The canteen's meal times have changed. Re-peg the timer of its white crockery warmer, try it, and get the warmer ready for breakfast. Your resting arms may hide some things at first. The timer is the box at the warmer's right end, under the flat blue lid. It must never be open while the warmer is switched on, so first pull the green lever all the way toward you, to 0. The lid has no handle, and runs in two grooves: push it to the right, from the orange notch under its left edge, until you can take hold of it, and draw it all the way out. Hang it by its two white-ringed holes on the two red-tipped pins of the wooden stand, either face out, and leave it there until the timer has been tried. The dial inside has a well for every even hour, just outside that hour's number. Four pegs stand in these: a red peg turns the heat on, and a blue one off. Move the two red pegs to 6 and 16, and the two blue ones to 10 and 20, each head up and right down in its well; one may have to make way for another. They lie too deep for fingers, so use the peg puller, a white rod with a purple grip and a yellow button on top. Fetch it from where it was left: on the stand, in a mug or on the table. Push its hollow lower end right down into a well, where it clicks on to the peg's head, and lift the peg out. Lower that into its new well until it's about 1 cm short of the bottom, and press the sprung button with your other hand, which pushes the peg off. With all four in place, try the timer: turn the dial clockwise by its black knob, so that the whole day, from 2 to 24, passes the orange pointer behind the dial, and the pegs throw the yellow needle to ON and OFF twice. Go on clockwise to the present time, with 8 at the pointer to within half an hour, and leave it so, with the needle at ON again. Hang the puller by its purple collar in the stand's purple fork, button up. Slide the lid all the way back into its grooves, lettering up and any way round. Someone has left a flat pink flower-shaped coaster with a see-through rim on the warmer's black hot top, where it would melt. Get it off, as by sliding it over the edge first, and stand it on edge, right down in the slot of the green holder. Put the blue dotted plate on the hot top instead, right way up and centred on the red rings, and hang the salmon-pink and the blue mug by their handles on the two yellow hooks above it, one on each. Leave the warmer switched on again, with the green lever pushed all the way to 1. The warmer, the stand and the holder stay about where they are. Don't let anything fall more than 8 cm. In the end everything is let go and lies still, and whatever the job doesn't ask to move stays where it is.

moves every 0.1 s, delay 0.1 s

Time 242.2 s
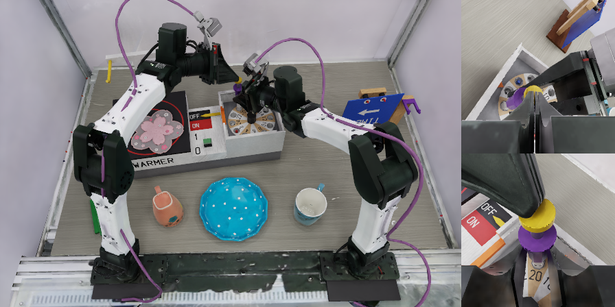C559 R499687413425525561563500577020 L500667414586533539551454427000

R498489498502499502490 L498511498496500502500
R499490498502499502490 L498511499496500502500
R499490499502499502490 L498510499496500502500
R499491499 L499509499497500502500
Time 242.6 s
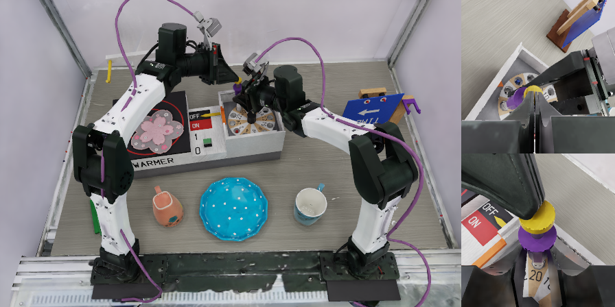C559 R499686413424524561563500578020 L500667413586533539550453427000

R499493499 L499509500497500502500
R499495500 L499509500497500502500
R499498501 L498509502
R499498502 L499509502
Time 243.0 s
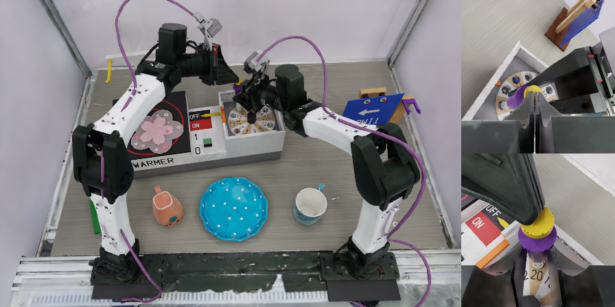C559 R499685412424524560562500579020 L500667413586533538550453427000

R499498502 L499509502
R500498502 L499509502
R500498502 L499509502
R500498503 L499509502
R500498502 L499509502
R500498502 L499509502
R500498502 L500509502
R500498502 L500509502
R500498502 L498494501
R500498503 L496479501
